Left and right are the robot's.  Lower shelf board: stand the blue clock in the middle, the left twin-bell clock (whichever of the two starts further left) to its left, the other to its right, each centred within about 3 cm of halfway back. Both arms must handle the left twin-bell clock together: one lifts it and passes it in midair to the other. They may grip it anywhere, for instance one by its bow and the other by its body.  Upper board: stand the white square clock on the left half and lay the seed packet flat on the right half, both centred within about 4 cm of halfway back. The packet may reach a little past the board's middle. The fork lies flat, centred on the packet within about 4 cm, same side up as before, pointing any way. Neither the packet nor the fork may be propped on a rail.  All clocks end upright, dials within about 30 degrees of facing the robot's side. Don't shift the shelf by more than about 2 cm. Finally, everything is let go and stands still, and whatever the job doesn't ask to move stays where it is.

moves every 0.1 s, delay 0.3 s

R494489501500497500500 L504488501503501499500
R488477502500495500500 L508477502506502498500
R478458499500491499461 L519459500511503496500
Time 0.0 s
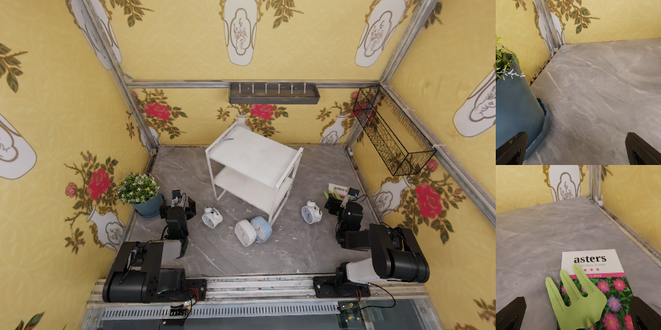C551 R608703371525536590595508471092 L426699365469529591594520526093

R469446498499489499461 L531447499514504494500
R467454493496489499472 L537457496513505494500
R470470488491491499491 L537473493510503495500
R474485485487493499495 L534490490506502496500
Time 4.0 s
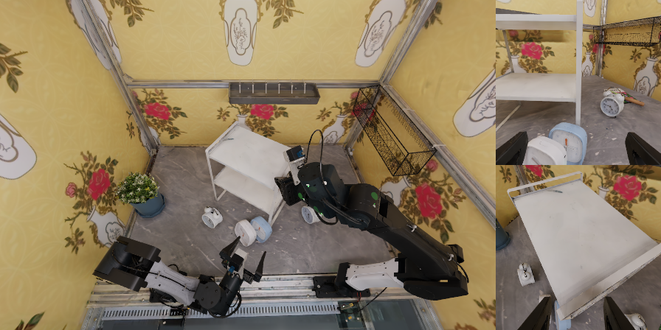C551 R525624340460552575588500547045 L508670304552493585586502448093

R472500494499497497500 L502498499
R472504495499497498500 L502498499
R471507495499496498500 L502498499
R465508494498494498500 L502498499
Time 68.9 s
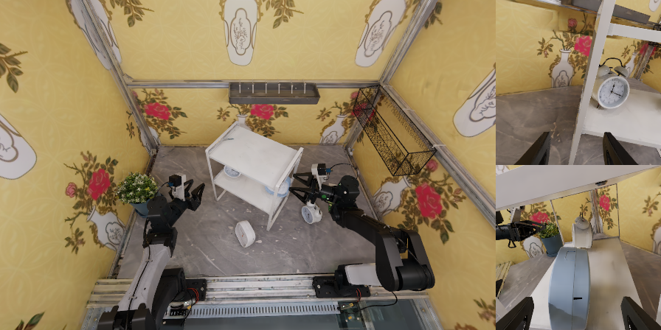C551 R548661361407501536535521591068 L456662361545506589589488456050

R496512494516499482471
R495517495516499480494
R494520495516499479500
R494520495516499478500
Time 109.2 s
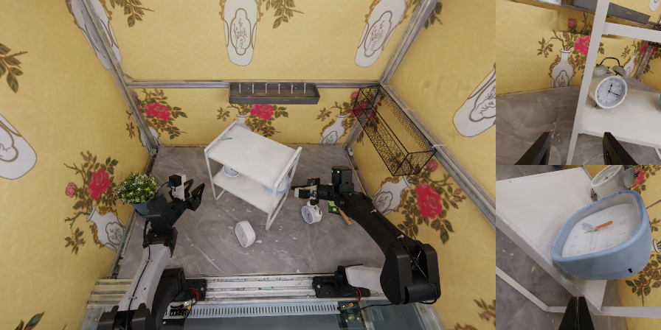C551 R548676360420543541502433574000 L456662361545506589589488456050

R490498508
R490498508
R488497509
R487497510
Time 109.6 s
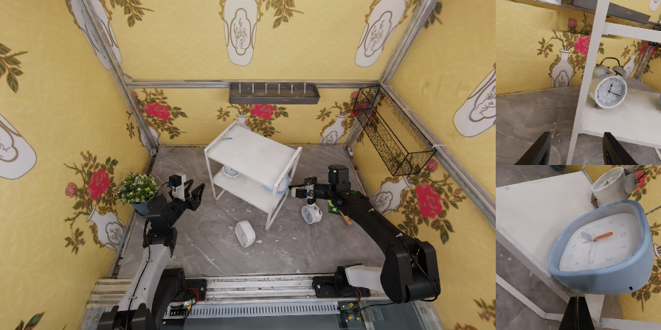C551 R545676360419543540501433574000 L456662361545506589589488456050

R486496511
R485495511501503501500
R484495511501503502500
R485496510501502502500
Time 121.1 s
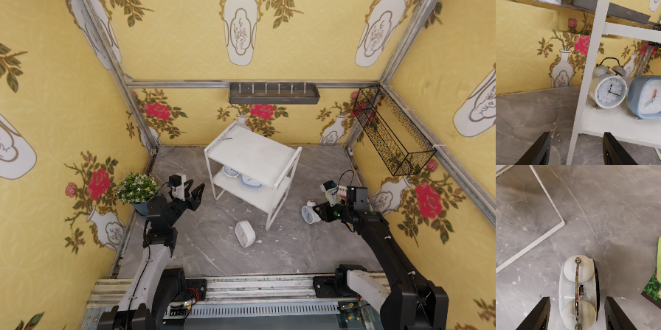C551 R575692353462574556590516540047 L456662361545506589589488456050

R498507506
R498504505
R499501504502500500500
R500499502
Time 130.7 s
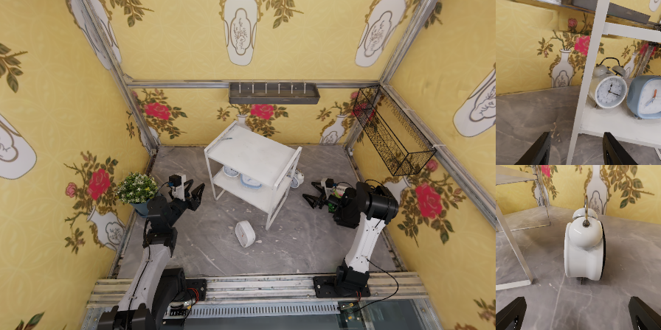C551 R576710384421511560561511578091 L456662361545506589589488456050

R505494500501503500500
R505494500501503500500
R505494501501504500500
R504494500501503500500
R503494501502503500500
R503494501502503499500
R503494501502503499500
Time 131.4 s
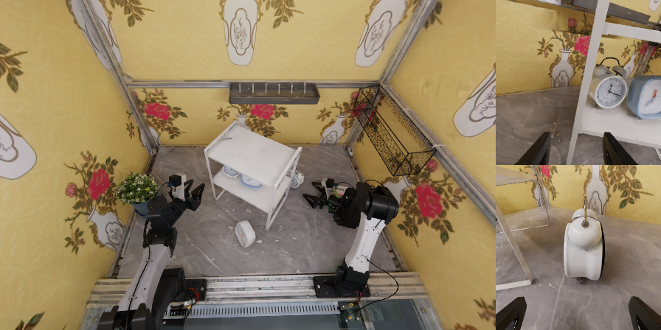C551 R577710384421511561562512578091 L456662361545506589589488456050

R503495501501503499500
R503495501502503499500
R503495501501503499500
R503495501501503499500
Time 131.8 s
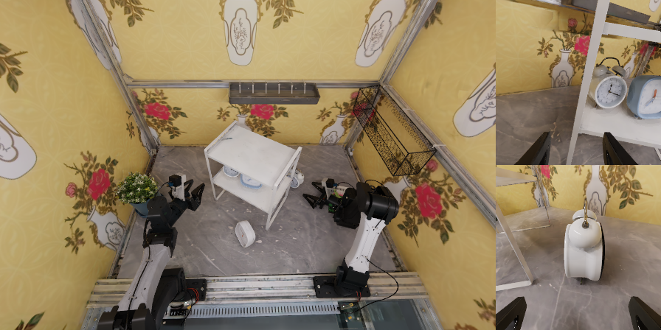C551 R577710384421511561562511578091 L456662361545506589589488456050

R503495501501503499500
R503496501
R503497501
R503497501
R502498501
R502498501
R502498500
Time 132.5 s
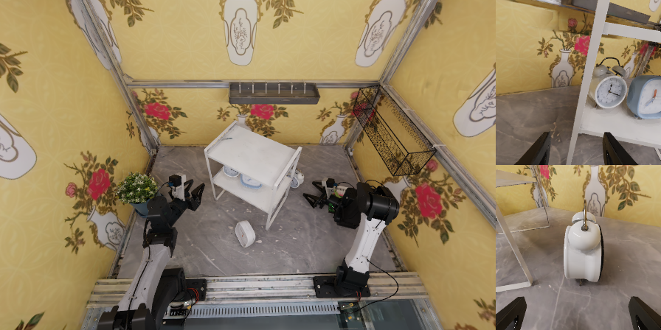C551 R577709384422511561562511577091 L456662361545506589589488456050

R502498500
R502498500
R502498501
R502498501
R502498501
R502498501
R501498500
R501498500
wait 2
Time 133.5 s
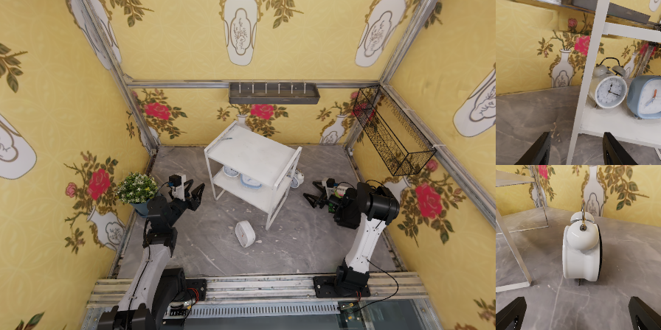C551 R577709384422511562563511577091 L456662361545506589589488456050

hold
R495500508
R489500514501502501500
R482500521
R477500524
R478507523498502501500
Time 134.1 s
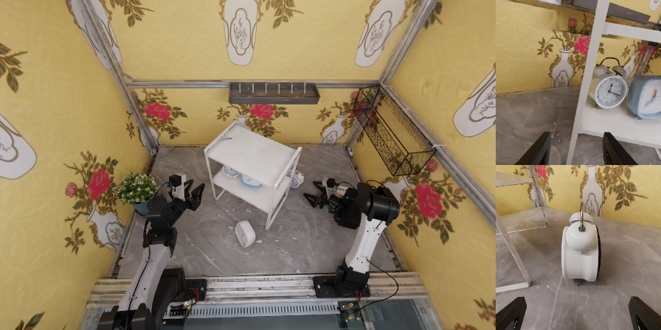C551 R577709385423511563564510576091 L456662361545506589589488456050

R480512521496503501500
R483514519496503501500
R484515517495502501500
R488514514496502501500
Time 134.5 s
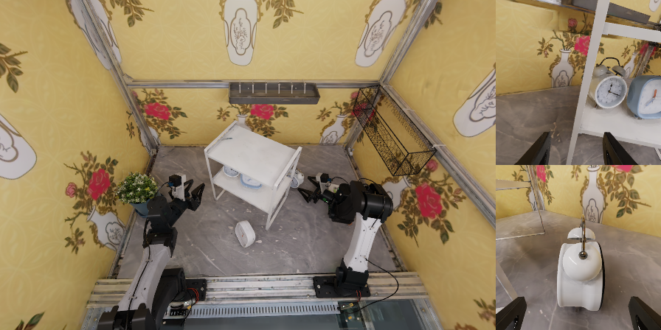C551 R570706391423509564564508576091 L456662361545506589589488456050

R491513511496501501500
R495510506497500501500
R497506503499500500500
R497506501499500500460
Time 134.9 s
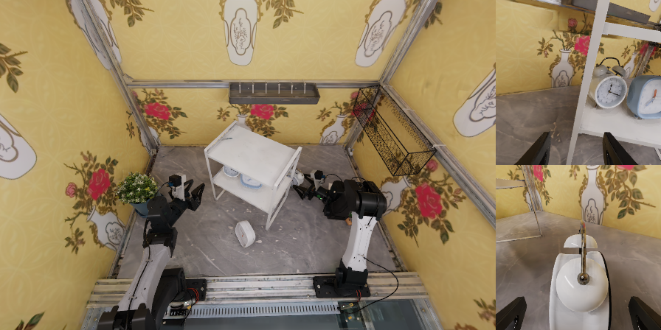C551 R566707395424509564565508576091 L456662361545506589589488456050

R497506501499500500460
R497506501499499500460
R497506501499499500460
R497506501499499500460
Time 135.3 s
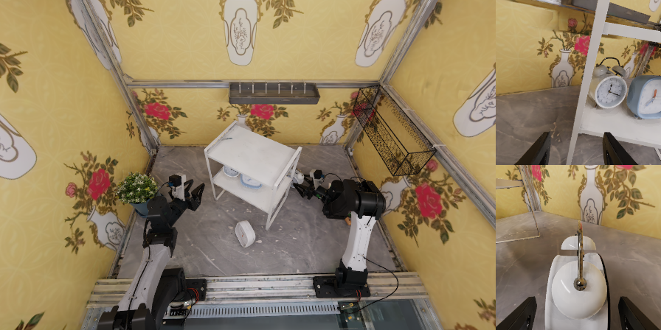C551 R565707396424510565565509575062 L456662361545506589589488456050

R497506501499499500460
R497506501498499501460
R497491501500500501490
R496477501
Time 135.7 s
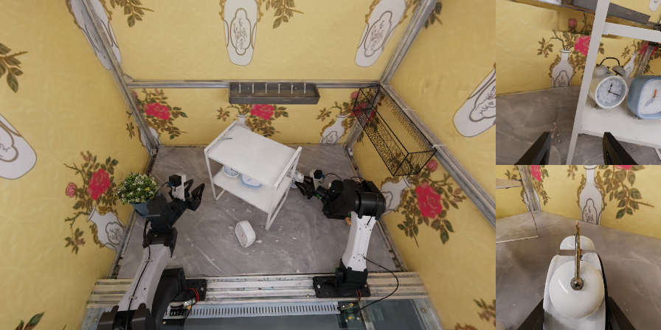C551 R565707396425510565566509575046 L456662361545506589589488456050

R501462493501498500490
R505449484503497499490
R511445469504494499490
R516449457502493499490
R514456447500491499490
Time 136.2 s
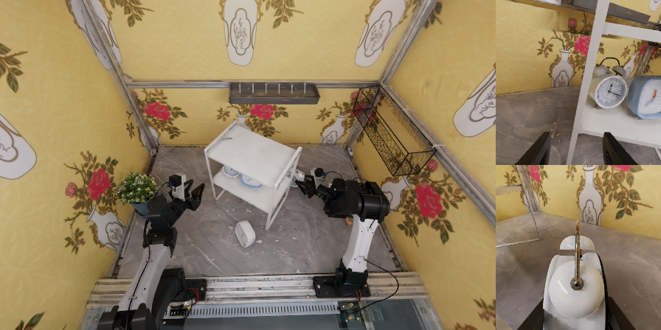C551 R566702395425511565566510574046 L456662361545506589589488456050

R508460441499490499490
R494462438499488500490
R485465437498487500490
R473467439496486501490
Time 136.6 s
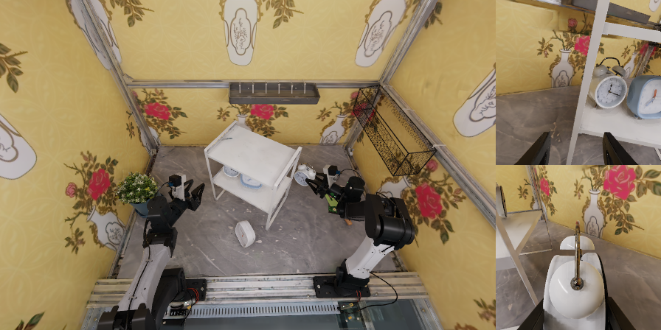C551 R572684382424509564565507576046 L456662361545506589589488456050

R468469441495486502490
R470475452494489502490
R474481462494492502490
R484495479493495502490
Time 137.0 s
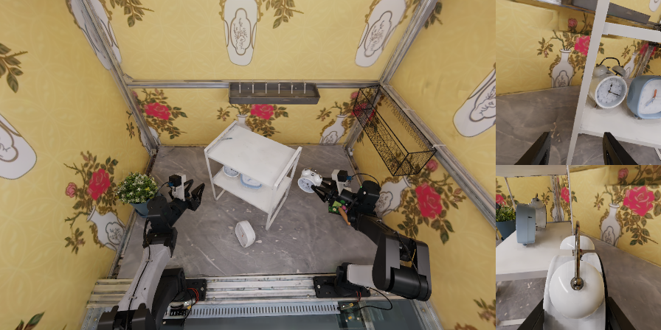C551 R570668363419508558558504581046 L456662361544506589589488456050

R492504492493497502490
R497507500494498501490
R498506501495498501490
R498502501
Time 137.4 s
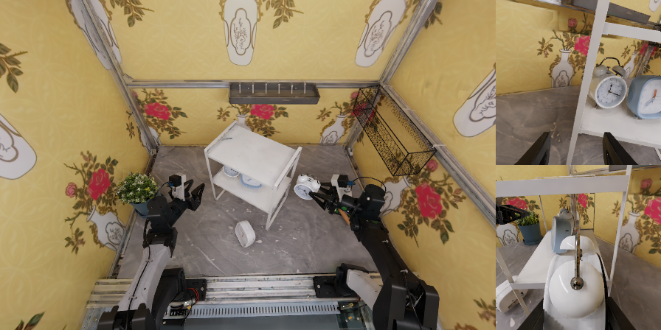C551 R563661352415509552552505585046 L456662361544506589589488456050

R498499501
R498498501
R498497501
R498497501
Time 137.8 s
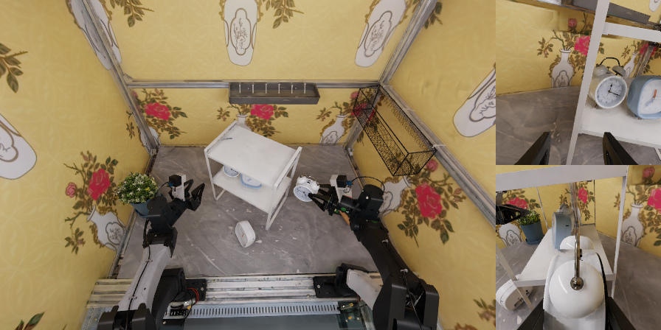C551 R563663352415511551552511585046 L456662361544506589589488456050

R498496502
R498496502
R498496502
R498496501
R498496501
R498496501503498500490
R498495501503498500490
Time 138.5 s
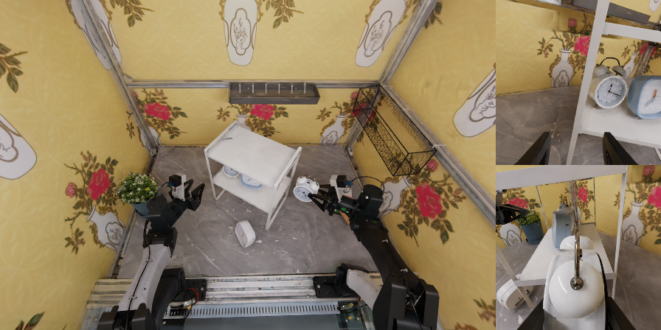C551 R563663352415511551552512585046 L456662361544506589589488456050

R491488506505496499490
R483480511508494499490
R473479515509492499490
R469477518510491500490
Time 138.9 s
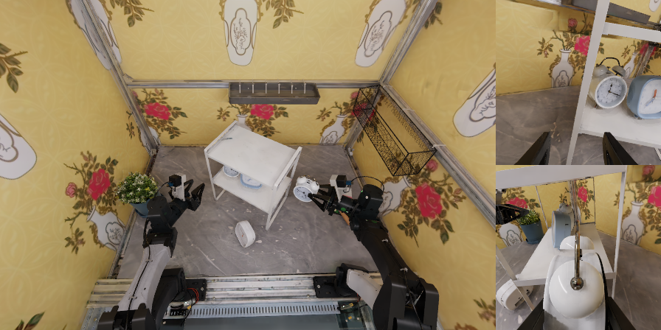C551 R563664352415511551552512585046 L456662361544506589589488456050

R466481519508491500490
R465484520507491501490
R467485520506492501490
R469486519506493501490
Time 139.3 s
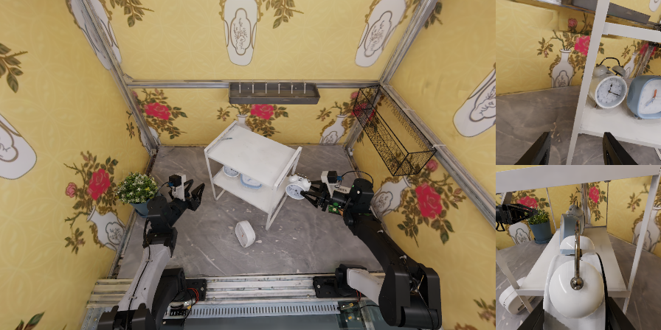C551 R554662355410511542543510590046 L456662361544506589589488456050

R475492515505497501490
R480498511505499501490
R482500509505500501490
R483501509504500501490
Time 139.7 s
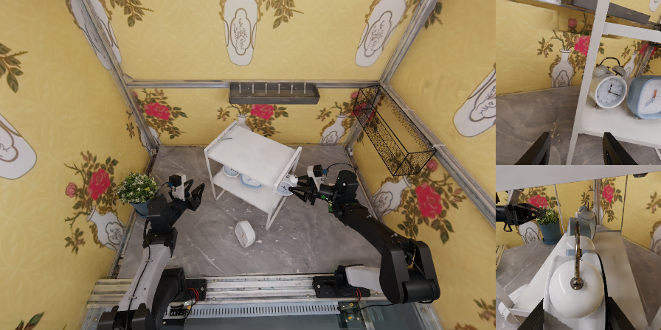C551 R544663359406511533534511593046 L456662361544506589589488456050

R487503507504500501490
R491504506504500501490
R495504504504501501490
R496506503502500501490
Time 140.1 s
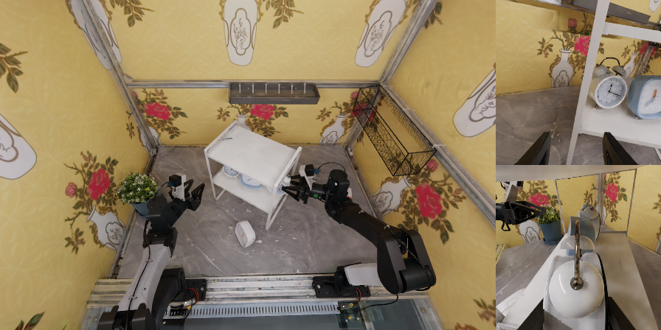C551 R538665361406511531532510594046 L456662361544506589589488456050

R496508501
R496511502498500500490
R497512501
R497511500497500500490
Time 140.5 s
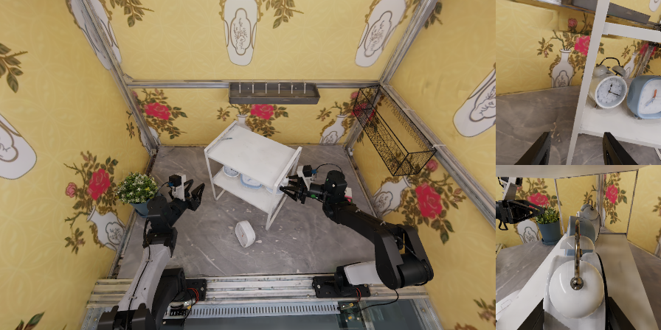C551 R537666362406510532533508594046 L456662361544506589589488456050

R498509499497499500490
R498509499497499500526
R498509500496500499526
R498509500496500499523
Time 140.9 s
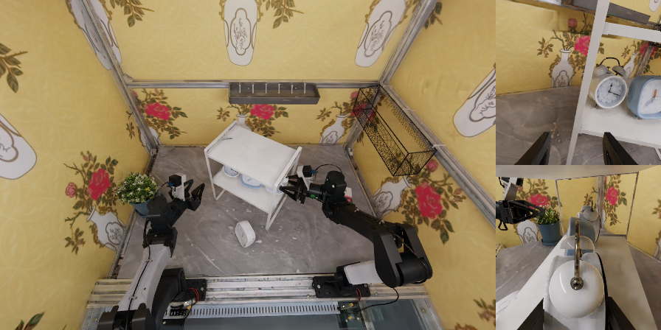C551 R537666362406509532532506594046 L456662361544506589589488456050

R498509500496500499500
R498508500497500500500
R498508500
R498507500
